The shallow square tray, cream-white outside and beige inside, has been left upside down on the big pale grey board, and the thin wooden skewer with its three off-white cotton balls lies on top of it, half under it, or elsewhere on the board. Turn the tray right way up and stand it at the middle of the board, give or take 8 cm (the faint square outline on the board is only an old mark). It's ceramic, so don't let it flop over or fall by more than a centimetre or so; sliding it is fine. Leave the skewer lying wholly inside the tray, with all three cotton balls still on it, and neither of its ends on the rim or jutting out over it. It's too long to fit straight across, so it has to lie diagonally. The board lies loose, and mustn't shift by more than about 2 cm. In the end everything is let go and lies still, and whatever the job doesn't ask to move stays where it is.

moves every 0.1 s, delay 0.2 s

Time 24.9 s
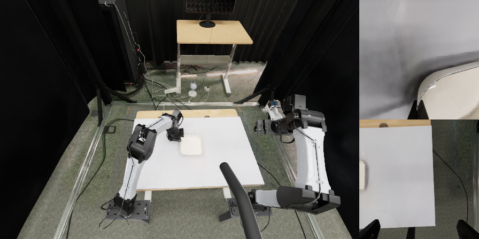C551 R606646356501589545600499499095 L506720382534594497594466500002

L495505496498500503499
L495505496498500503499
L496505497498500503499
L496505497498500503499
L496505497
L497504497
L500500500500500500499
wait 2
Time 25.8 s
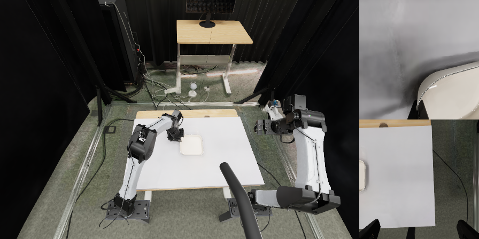C551 R606646356501589545600499499095 L507720382535594497594465500002

hold
L500500500500500500514
L501500500500500500505
L503499500500500500507
L506497501
L506494502501500498512
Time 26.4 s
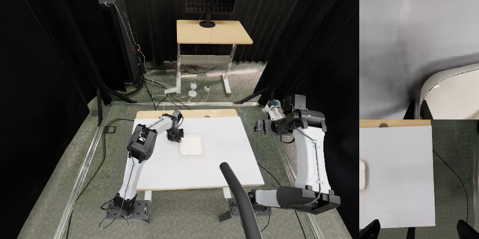C551 R606646356501589545600499499095 L506721382533594497594467501006

L505493502501500498508
L501485502501500498508
L496478502
L488469502501500499500
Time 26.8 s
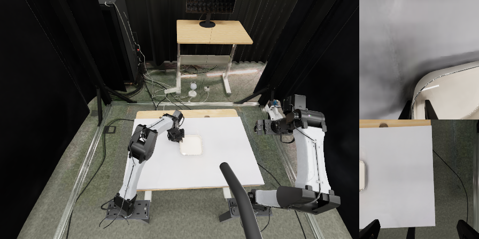C551 R606646356501589545600499499095 L507720382533594497594467500019

L482461503503501500500
L471458505507503502500
L463456508511505502500
L465457509513506502500
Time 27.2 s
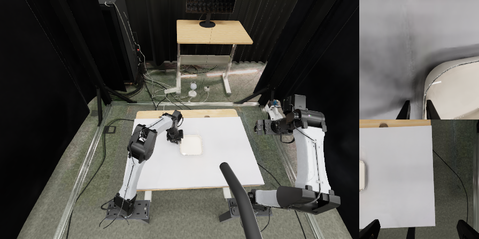C551 R606646356501589545600499499095 L502719379528596492596472501021

L461464506513507503500
L461471505513509504500
L459474504513509505500
L458473507514510506500
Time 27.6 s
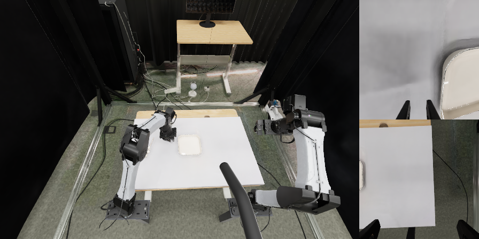C551 R606646356501589545600499499095 L490714379522597496597478497022

L457472509515510506500
L458472509516510505500
L473474510514508502500
L477475512514507502500
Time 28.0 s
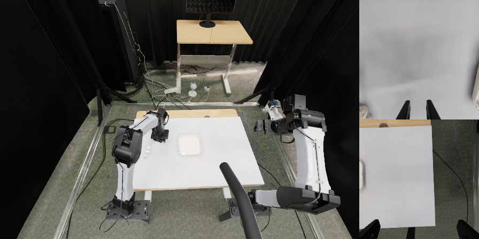C551 R606646356501589545600499499095 L474712376511599499599489488022

L481476514514507502500
L479477511513507501500
L480476512513506501500
L483476513513505500500
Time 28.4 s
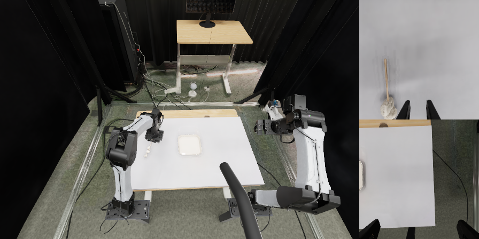C551 R606646356501589545600499499095 L467711375507600502598493482022

L489477514513504500500
L492478513512504499500
L493478514511503498500
L492478514511503498500
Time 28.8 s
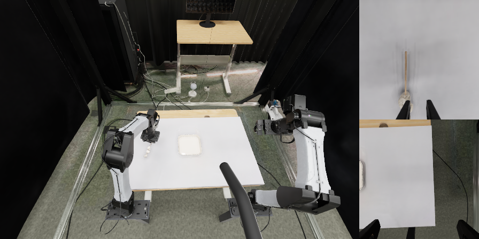C551 R606646356501589545600499499095 L462710375503600504598498479022

L492478513511503498500
L492478512511503498500
L496478512511502498500
L499479513511502497500
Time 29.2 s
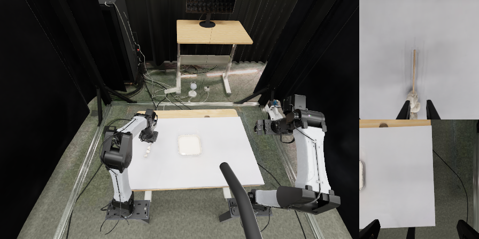C551 R606646356501589545600499499095 L458710375502600505597499476022

L501479514511501497500
L502480514510501497500
L502479514510501497500
L502479513510501497500
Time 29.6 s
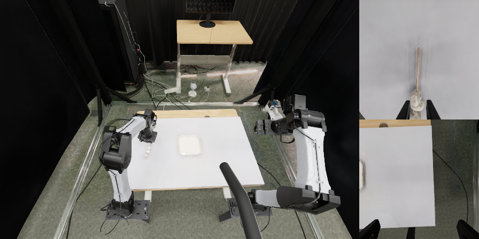C551 R606646356501589545600499499095 L457709375501600506597500476022

L502481512509501497500
L501487509506500497500
L501496505503500498500
L501501502
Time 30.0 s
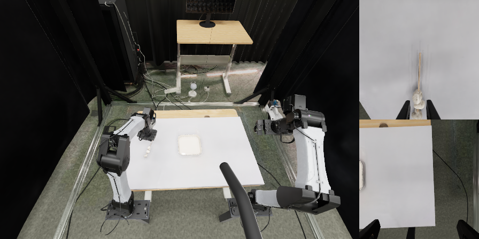C551 R606646356501589545600499499095 L457704378503599515597501475022

L502502500
L502502499
L502502498
L501502498
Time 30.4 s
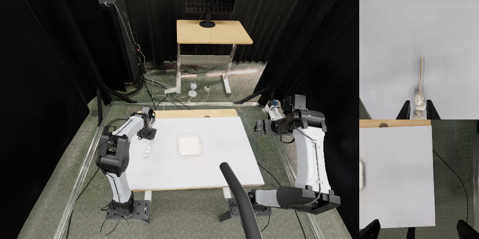C551 R606646356501589545600499499095 L457704379503599516597501475022

L501502498
L500502499
L500502499
L500502499
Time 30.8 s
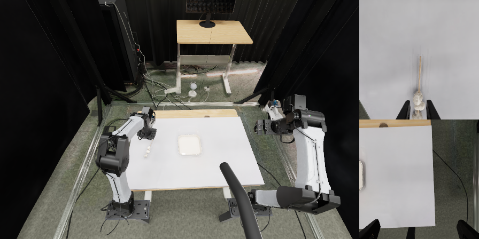C551 R606646356501589545600499499095 L458704378504599515597500475022

L500502499
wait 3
L500506499
L500512499499501500500
L500521498499502501500
L500526500500503500500
L500528501500503500500
L500520502
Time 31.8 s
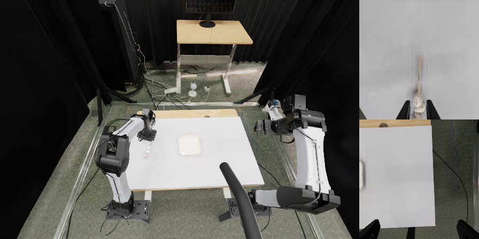C551 R606646356501589545600499499095 L457707377504599515597500475022

L501515505
L501513505
L500515504501502500500
L500516501
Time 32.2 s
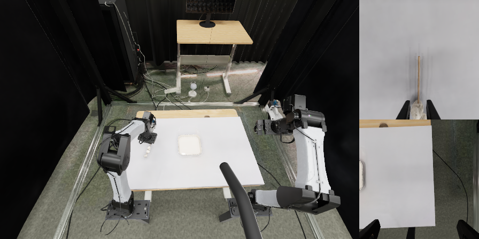C551 R606646356501589545600499499095 L457713377504599514596500473022

L500515501
L500512502
L500512502
L500512502
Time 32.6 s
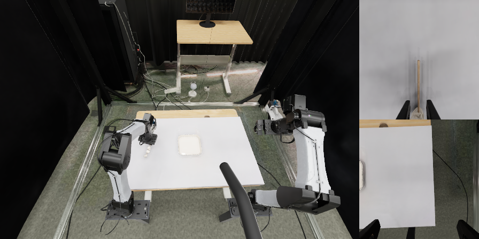C551 R606646356501589545600499499095 L457716377504599515596500472022

L500511501
L500509501
L500506500
L500505500
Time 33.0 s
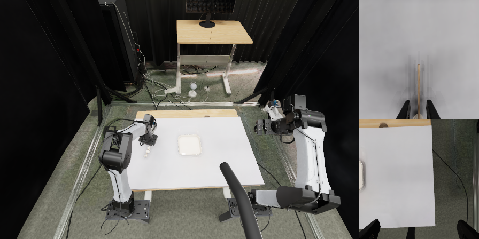C551 R606646356501589545600499499095 L458718377504599515596500472022

L499505499
L499505499
L499505499
L500503499
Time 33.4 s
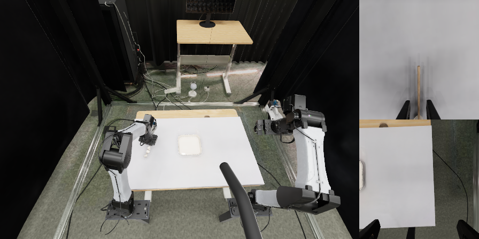C551 R606646356501589545600499499095 L458719377504599516596500472022

L500501500
hold
hold
L500500500500500500478
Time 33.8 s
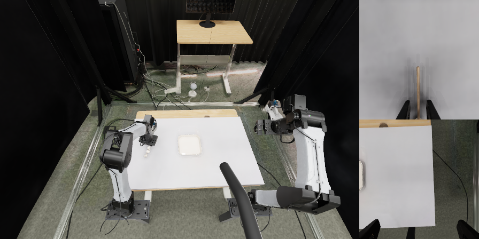C551 R606646356501589545600499499095 L458720377504599515596500471022

L500500500500500500478
L499500500500500500493
L499500500
hold
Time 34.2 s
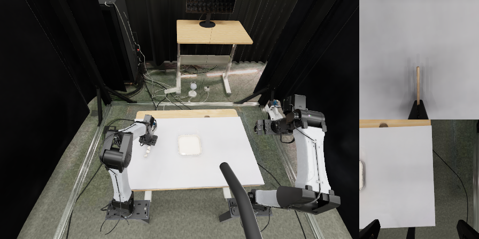C551 R606646356501589545600499499095 L458720377504599515596500471001

hold
L500494500
L500487500
L504474500
L508460502500502500499
L522456505502505500499
L533458505503508500499
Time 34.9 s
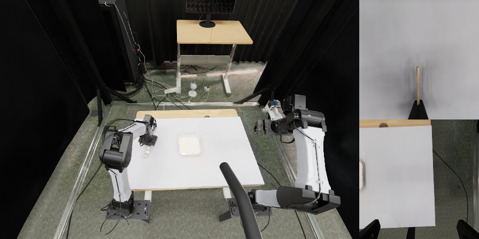C551 R606646356501589545600499499095 L457719376504599512596500471001

L534468500502508500499
L537476499501508500499
L538482500501508500499
L543485502501509500499
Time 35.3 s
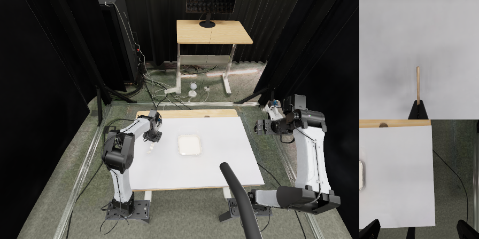C551 R606646356501589545600499499095 L468710378505599513592500462001

L533491501500506500499
L533494499499506501499
L534494500499507501499
L542492502500508500499
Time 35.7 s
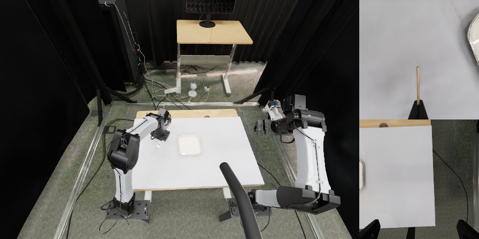C551 R606646356501589545600499499095 L478707379507599514588500453001

L533492502501506500499
L533493499500507500499
L534493500500507501499
L542492503500509500499
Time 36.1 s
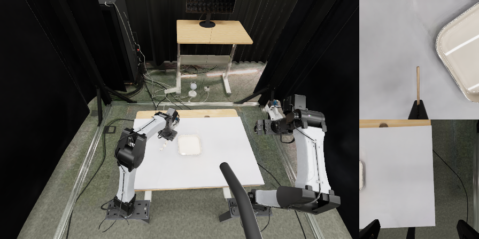C551 R606646356501589545600499499095 L489707379508599513584500445001

L533494500500507500499
L534495497499507501499
L535496497499506501499
L542496501500507501499
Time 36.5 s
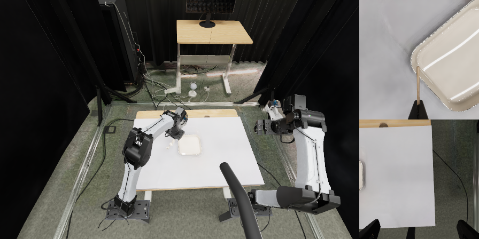C551 R606646356501589545600499499095 L500706380510599513579500439001

L532497499500505501499
L528500496499504501499
L522501496
L522501498
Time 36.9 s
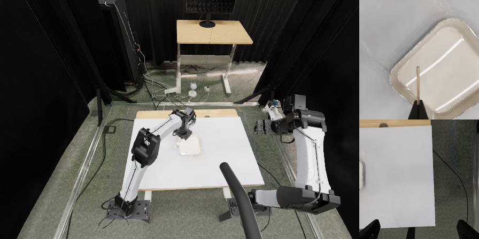C551 R606646356501589545600499499095 L513707381511599512574500432001

L520501500
L519500497
L516499497500500501499
L512498497
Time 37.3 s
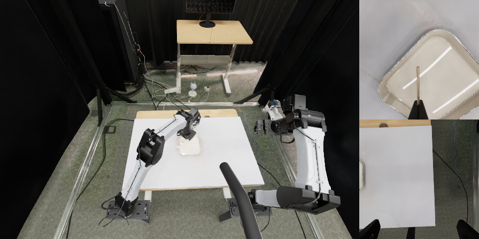C551 R606646356501589545600499499095 L518708382511599511573499432001

L511499498
L511499499
L511499499
L511499498
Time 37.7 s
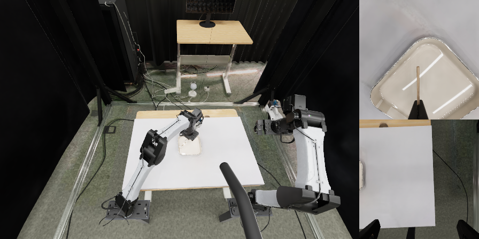C551 R606646356501589545600499499095 L522709382511599510573499431001

L508498498
L505497498
L503497498
L503497498
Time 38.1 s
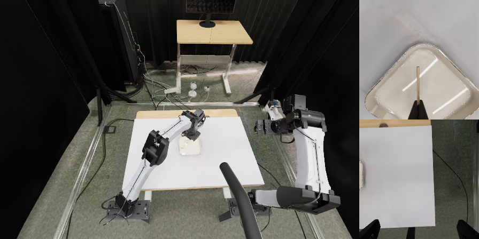C551 R606646356501589545600499499095 L524710382511599510573499431001

L503497499
L503497499
L503497499
L501498499
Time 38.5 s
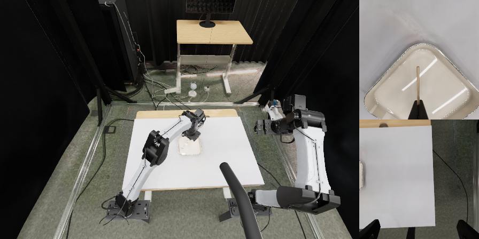C551 R606646356501589545600499499095 L524710381511599510573499432001

hold
hold
hold
hold
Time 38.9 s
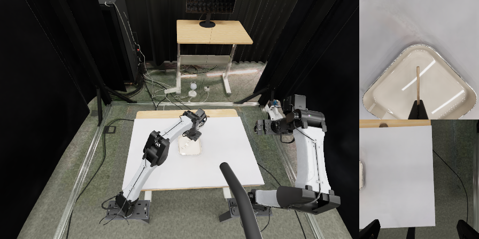C551 R606646356501589545600499499095 L525709381510599510573500432001

hold
L500503501
L500507500500499500499
L501513500500498500499
L501519499
L501520499500498500499
L502519499
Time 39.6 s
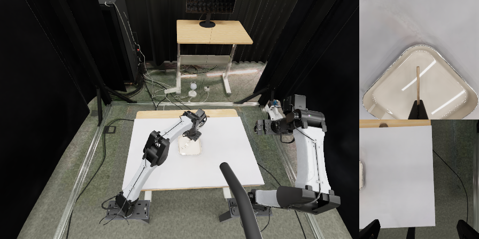C551 R606646356501589545600499499095 L525710381510599511574500433001

L503515500
L503514500
L502514499
L502512499
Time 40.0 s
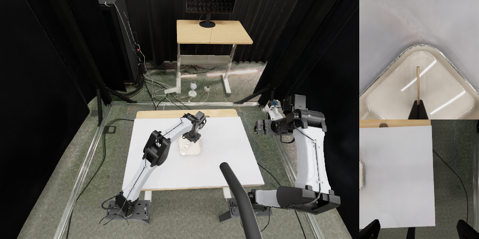C551 R606646356501589545600499499095 L525715381510599511575500434001

L502512499
L502511499
L501510498
L500509498
